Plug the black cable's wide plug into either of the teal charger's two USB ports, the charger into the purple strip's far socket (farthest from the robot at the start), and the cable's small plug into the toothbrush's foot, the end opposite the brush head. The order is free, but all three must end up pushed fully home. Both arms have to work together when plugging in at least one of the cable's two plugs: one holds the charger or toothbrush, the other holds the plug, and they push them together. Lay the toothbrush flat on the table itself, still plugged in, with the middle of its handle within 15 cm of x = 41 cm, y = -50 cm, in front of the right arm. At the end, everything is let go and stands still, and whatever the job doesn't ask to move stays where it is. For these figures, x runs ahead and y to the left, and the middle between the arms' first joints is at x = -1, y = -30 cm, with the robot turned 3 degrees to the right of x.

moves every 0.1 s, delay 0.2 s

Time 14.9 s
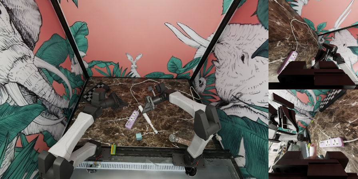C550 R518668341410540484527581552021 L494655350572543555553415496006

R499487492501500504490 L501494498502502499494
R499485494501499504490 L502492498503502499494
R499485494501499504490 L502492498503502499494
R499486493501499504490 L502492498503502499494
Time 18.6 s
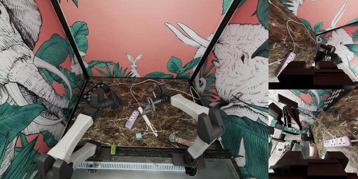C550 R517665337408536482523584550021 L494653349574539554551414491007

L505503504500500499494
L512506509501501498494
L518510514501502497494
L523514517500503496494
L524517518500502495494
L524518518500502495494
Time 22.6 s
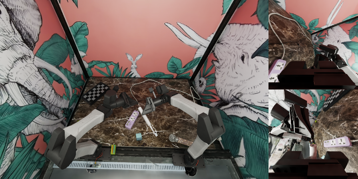C550 R517665337408535482523584550021 L511660355581529551543411482007

L499508496
L500507497
L500506497
L500505497
L500505497
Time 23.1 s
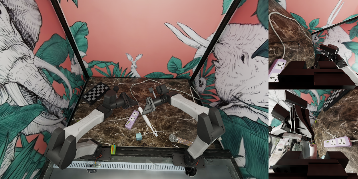C550 R517665337408535482523584550021 L511660355581529551543411483007

L500505497
L500505497
L500505497
L500505498
L499504499
L499502500
hold
L500500500
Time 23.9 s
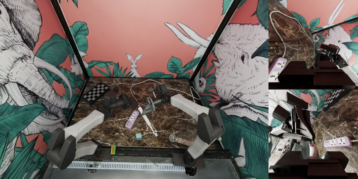C550 R517665337408535482523584550021 L511661354581530551543411485007

hold
L500499500
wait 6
L501500500
L502501498
L502502497
L502502496
L502503496
L502503497
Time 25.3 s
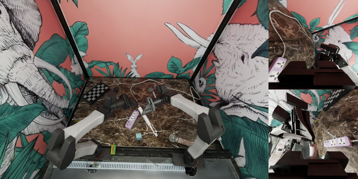C550 R517665337408535482523584550021 L511661354581530551543411485007

L502503497
L502502498
L502501498
hold
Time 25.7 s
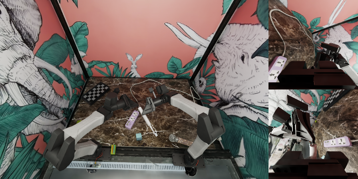C550 R517665337408535482523584550021 L512662353580531551543411485007

hold
hold
hold
hold
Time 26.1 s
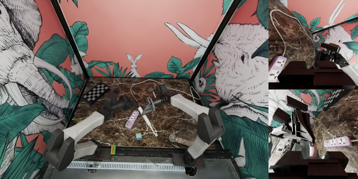C550 R517665337408536482523584549021 L512662353580530552543411485007

hold
hold
hold
R499498504503500501490 L502504493498503500494
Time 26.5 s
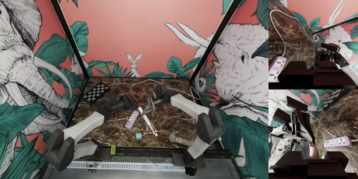C550 R517665337408536482523584549021 L512662353580530552543411485007

R498496509505501502490 L504508487496506501494
R497493513509501503490 L506513478493509502494
R496490519512502504490 L508518470490512502494
R494487525516502505490 L509523460487516503494
R493483530520503507490 L510527451484520504494
R491480534523503508490 L510531444481523505494
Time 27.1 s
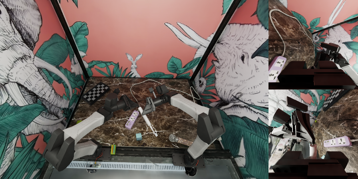C550 R517665337408536482523584549021 L512663352580530552543411485007

R490476539526503509490 L509533438479525505494
R490477538526503509490 L509533439479525505494
R490477538525503509490 L508533439479524505494
R490477538525503509490 L508533439479524505494
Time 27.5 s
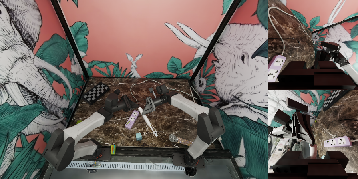C550 R517665337408536482523584549021 L513663351581530550542411485007

R490477538525503509490 L508533440479524505494
R492482530520503507490 L506526454484518504494
R494488522515502505490 L505519469489513503494
R495491515510501504490 L502513480493508503494
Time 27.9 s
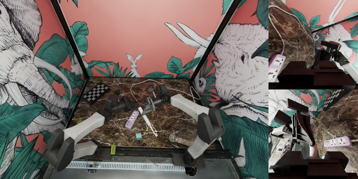C550 R517665336408536482523584549021 L513664350582530550542411485007

R497495508506500502490 L500507491496503502494
R498497505504500501490 L499504496498501501494
R499499502502500501490 L498501501500499501494
R500499502501500500490 L498500502
R500500501 L498499503500498501494
L498499503
L498499503
L498499503
L498499503
L498499503
L498499502
L498499502
L498499502
L498499502
L498499502
L499499501
hold
L498499501
L498499501
L498499501
L499499501
L499499501500500500524
L500500500500500500524
L499499501500500500522
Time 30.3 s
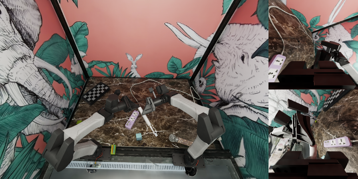C550 R517665337408535482523584550021 L513663350581530550543411485007

L499499502
L497500500499503500500
L497501497498506501500
L486500501495506502500
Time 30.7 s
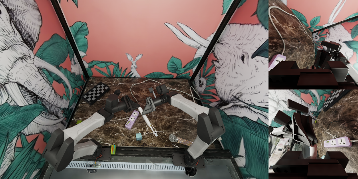C550 R517665337408535482523584550021 L513664350581530550543411485031

L477499505493506504500
R509507503501503493490 L471509496487503508508
R519514507502505485490 L471522481481501511508
R536518519505509477490 L477534465477501515510
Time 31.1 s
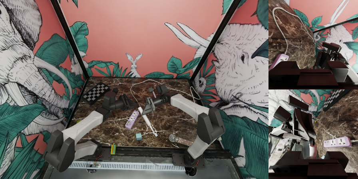C550 R517665337408536483523583550021 L508663353580534549544411489032

R550517532509512471490 L480538458475501517500
R558517542511512470490 L482540457475500520508
R561520543510511470490 L482541458476499524506
R562525539507508470490 L484542456477499529511
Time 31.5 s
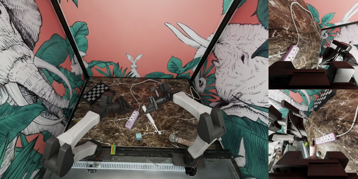C550 R526669343416554495543573553021 L501670345574553541555417508043

R563527536505507470490 L484543456478499533507
R564527533503505471490 L489543456480500537512
R565526532503504472490 L493545459481501540507
R566527529501503473490 L499542463484503541507
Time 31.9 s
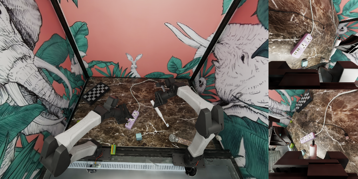C550 R542674357433574510566553553021 L498681330558578524575437522057

R567528527500503473490 L503537469487505540500
R567529525498501473490 L509529477492507535500
R567529523497501473490 L514523483495508531500
R565529524496500474490 L517516490497507523500
